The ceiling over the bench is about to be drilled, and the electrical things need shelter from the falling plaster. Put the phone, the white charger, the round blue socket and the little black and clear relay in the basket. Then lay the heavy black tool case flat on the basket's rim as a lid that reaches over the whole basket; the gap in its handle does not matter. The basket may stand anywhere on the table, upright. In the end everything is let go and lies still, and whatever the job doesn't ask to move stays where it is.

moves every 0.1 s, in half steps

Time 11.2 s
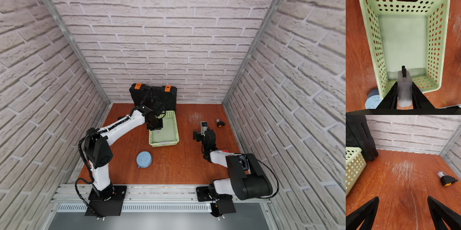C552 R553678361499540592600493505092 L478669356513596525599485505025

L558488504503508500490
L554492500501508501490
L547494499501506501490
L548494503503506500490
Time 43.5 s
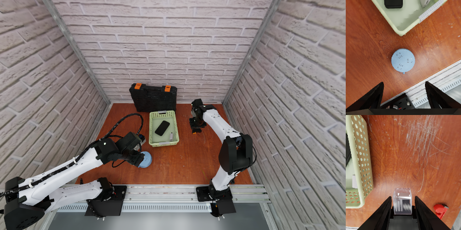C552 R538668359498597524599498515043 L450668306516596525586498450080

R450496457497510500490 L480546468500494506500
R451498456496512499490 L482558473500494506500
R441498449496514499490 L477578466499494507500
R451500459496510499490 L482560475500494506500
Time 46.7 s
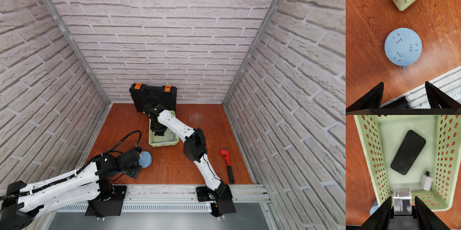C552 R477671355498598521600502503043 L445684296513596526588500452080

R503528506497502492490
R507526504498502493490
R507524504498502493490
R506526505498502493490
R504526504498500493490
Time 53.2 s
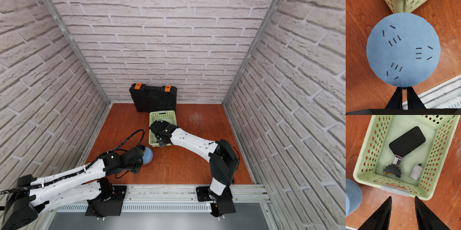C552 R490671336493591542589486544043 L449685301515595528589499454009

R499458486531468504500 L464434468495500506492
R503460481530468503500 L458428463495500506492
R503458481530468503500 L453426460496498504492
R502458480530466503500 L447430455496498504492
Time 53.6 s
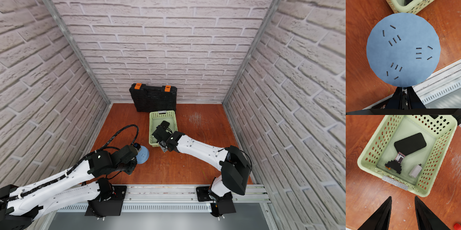C552 R492670331487586549581480555043 L444672297515595528588499453009

R502458480529466504500 L441436449495498506492
R497462489524476506500 L451462461495496506492
R498462487524474506500 L477474501495492506492
R499464483526472504500 L501482538496488507492
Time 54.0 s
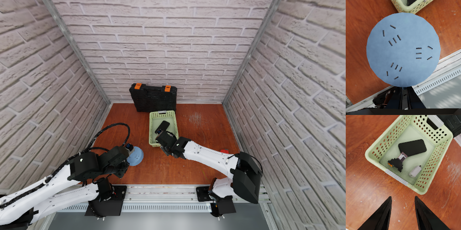C552 R494669327481582554573475564043 L439664294514595527589500455009

R504466477527470503500 L517476561496486504492
R503460476529470504500 L535482572500490500492
R500460479529470504500 L545490576501492496492
R502462477529468504500 L552492579504494493492
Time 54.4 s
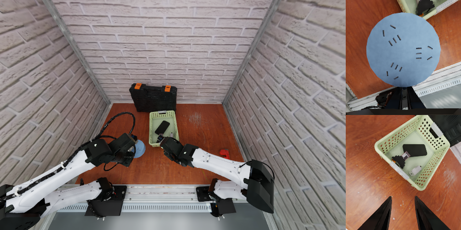C552 R497668322475578557564469570043 L441663303507597524592503461009

R498466487523476504500 L543494560505496491492
R498466485523476504500 L543494563508494491492
R496466483523474504500 L545492567508494491492
R501468474526470504500 L551492584507490493492
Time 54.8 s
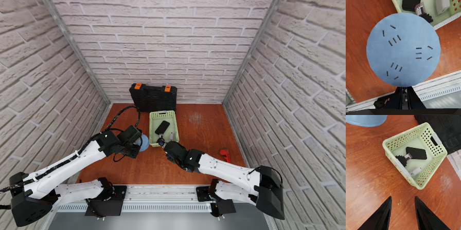C552 R499667319469574559555463575043 L447663312506597524594503465009

R499466483522478506500 L543494566507492493492
R498466482522476506500 L542494564507492493492
R499466480523474504500 L542492567505490494492
R503470473524470503500 L548492584505488494492
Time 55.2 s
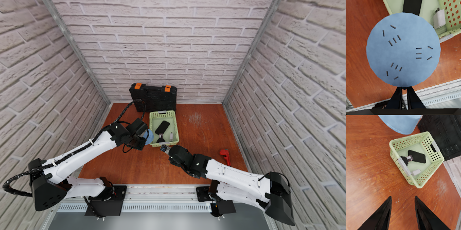C552 R501666314462569561545456578043 L454663324506597525595503469009

R499470480520476505500 L536496565505490494492
R496470480520476505500 L533498562505490494492
R496472478520476505500 L535494566504488496492
R500474470520472505500 L544494583504484496492
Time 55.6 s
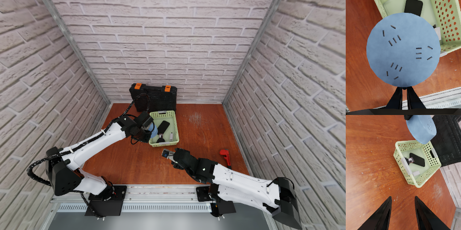C552 R503665310456565562535450579043 L460662335506596527596502472009

R496472480516478506500 L531500561501486496492
R495472485516480506500 L528504555500486497492
R493476483514480505500 L529500558501486499492
R495478479514478505500 L541496577503484497492
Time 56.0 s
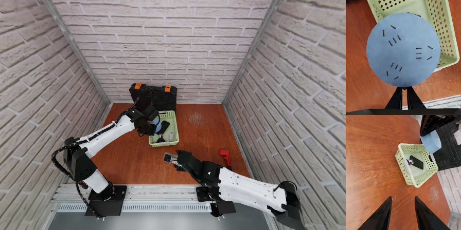C552 R505664308452562562529445578043 L467662345506596527597501476009

R493476483512482508500 L527502557501488499492
R491478489509488508500 L521510554500486500492
R488482492505492507500 L520514556499484501492
R487482494505492507500 L531516573500482500492
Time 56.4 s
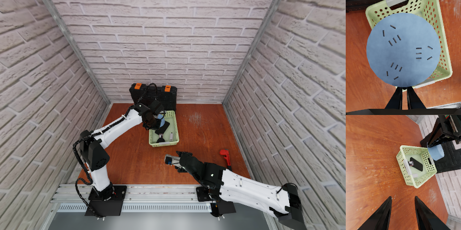C552 R506663307450561562526442578043 L473663355506596528598500481009

R487482496505494507500 L520516556500486503492
R487482496505494507500 L511528545499486504492
R489482498503496508500 L506532535499486504492
R491484498502496507500 L509532541500486503492
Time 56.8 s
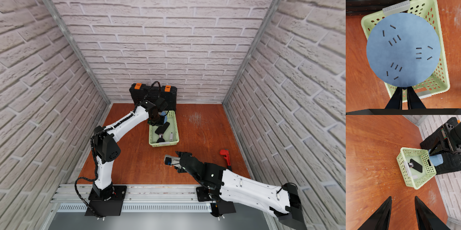C552 R505663307448560561525442577043 L476666362504596527599500484009

R494488500502498507500 L508534539500488503492
R497494500 L502526531500490503492
L500520524501490501492
L498516520501490501492
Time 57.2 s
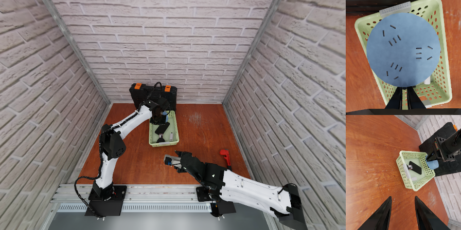C552 R504661306445557561526442577043 L478671367503596527599500487009

R501504501 L500516521501490501492
R503504500 L500520521503492503492
R503504500 L500522518502492504492
R503504500 L498522517502492504492
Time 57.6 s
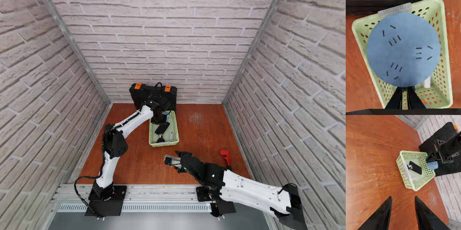C552 R504661306445557561526442577043 L479673369503596527599500489009

L500520521501492501492
L497514516501492501492
L496510513501492501492
L495506509503494500492
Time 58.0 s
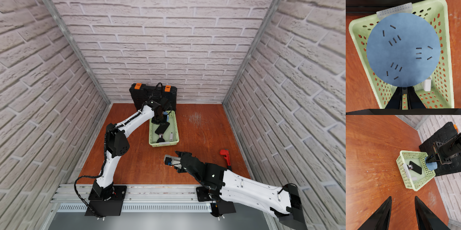C552 R504661306445557561526442577043 L480674370502596527599500490009

L496506507503494500492
L496506507501494501492
L496506507501494501492
L496506507
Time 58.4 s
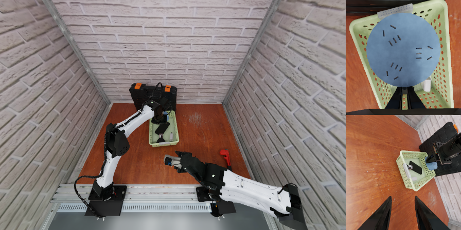C552 R504661306445557561526442577043 L480674370502596527600500491009

L497506506
L497504506
L500504503
hold
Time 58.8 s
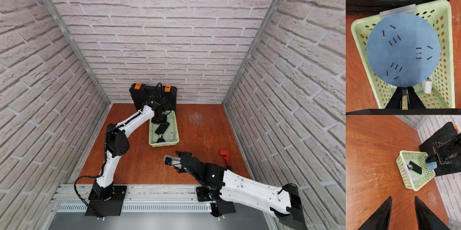C552 R504661306445557561526442577043 L479675371501596527600501492009

hold
hold
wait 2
L500522497
L500544497
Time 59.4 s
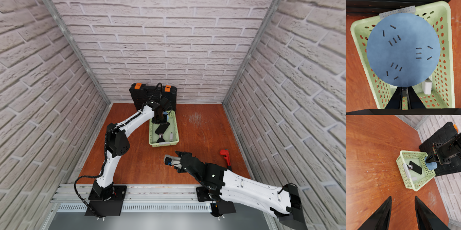C552 R504661306445557561526442577043 L479676371501596528600501493009

L498564496
L500562497
L506542505506502497492
L509530508507502495492
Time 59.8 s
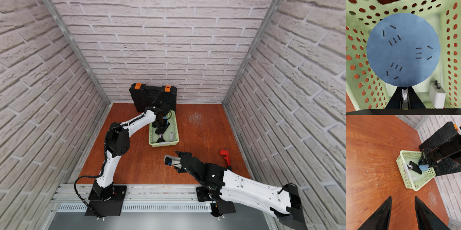C552 R504661306445557561526442577043 L478688370499597525600503493009

L509524508507502495492
L506522505506502497492
L503518503
L501512501
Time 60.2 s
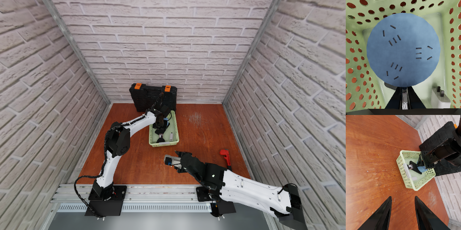C552 R504661306445557561526442577043 L479691371501596527600501493009

L503512500
L500516497
L498520496
L498522496
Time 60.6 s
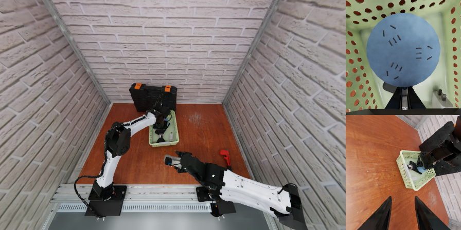C552 R504661306445557561526442577043 L479693371501596528600501493009

L498516496
L498512496
L497510494
L498508493
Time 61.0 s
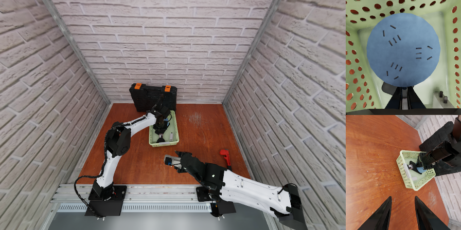C552 R504661306445557561526442577043 L479694371502596529600500493009

L498508493
L498508493
L498506493
L498504496
hold
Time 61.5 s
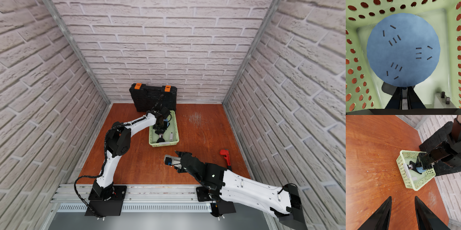C552 R504661306445557561526442577043 L479695371501596528600501493009

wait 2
L500500497500500500515
L500500497500500500515
L500500497500500500513
L501500496
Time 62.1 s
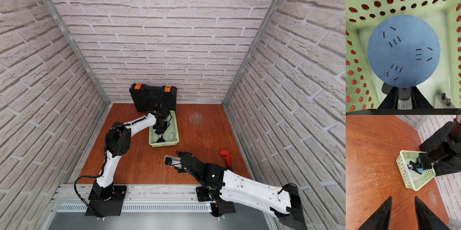C552 R504661306445557561526442577043 L479695371501596529600501493023

L500500494
L500498494
L498472493
L500444492
L501404493
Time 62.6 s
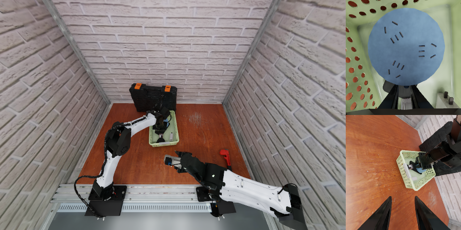C552 R504661306445557561526442577043 L478694370499596527600503493023

L503366500
L479352497498494496500
L448362486489488498500
L425410470482484500500
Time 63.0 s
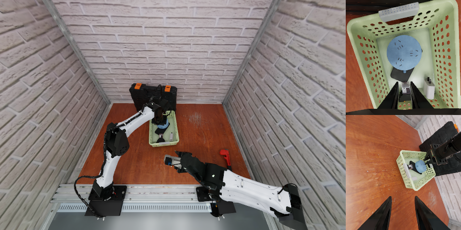C552 R504661306445557561526442577043 L477676372501596529600501494023

L413450471479482500500
L420480469479482500500
L442490469480484498500
L469490475486488495500
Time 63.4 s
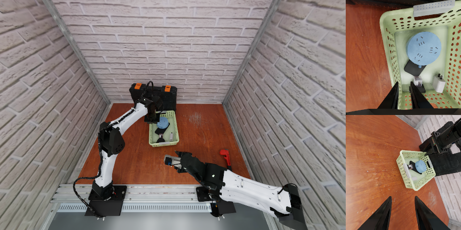C552 R504661306445557561526442577043 L465674370496598520600503502023

L476484479490490493500
L478482483493492493500
L477480484493490493500
L477476487495490493500
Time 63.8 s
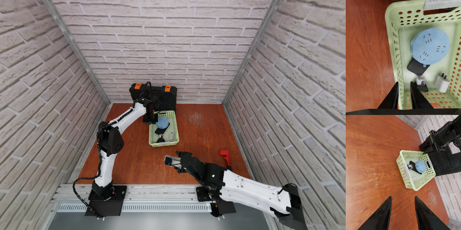C552 R504661306445557561526442577043 L462675369496599516600503505023

L478476486495490493500
L479476484494492495500
L479476487494492495500
L484478488495492493500
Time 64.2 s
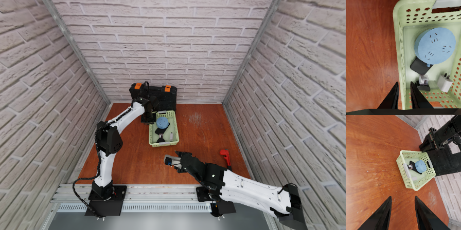C552 R504661306445557561526442577043 L459675369496599514600503507023

L491478489497494494500
L497476489498496493500
L498476487498496493500
L499476489498496493500
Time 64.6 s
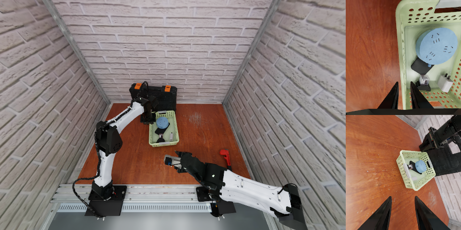C552 R504661306445557561526442577043 L459675369496599514600503508023

L498476490500496494500
L497480492500496494500
L497486494
L497496497
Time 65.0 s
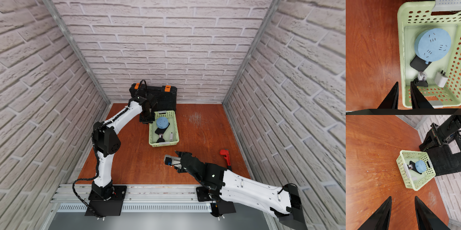C552 R504661306445557561526442577043 L459672368498599514600500509023

L499504499
L501508499
L500508500
L500506500
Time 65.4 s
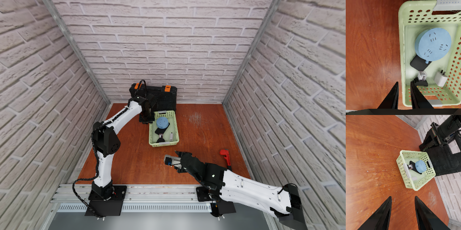C552 R504661306445557561526442577043 L458672367499599513600500510023

L501506501
L501504501
L501504501
L501504501
L501504501
L501524501499500501519
L501540501499500501519
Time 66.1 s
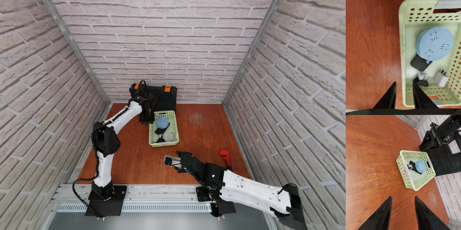C552 R504661306445557561526442577043 L458672367499599513600500510031

L501542501499500501511
L502538507
L505530512507502498500
L505528512
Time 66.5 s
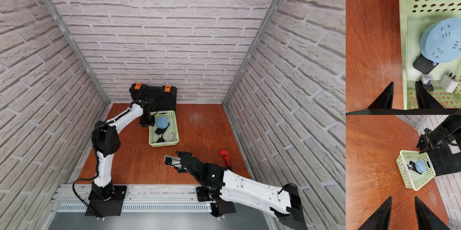C552 R504661306445557561526442577043 L457680365497599510599502510042

L505520512507502498500
L508508515507502498500
L506508514507502498500
L505512510
